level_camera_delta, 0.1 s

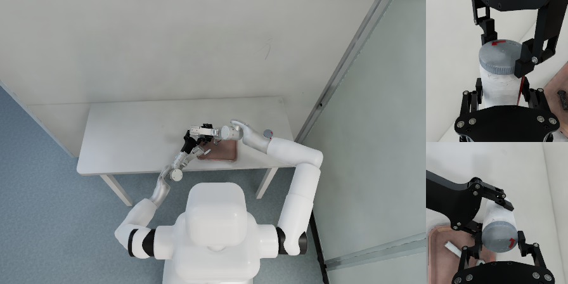R -28 1108 714, -53 71 47, 6 -52 85, 50. L -66 1151 736, 42 -4 91, 67 69 -28, 52. Camera 1257, 2 86 51, 100 -2 0

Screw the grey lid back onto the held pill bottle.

R500501499477530520460 L502498499500500500460
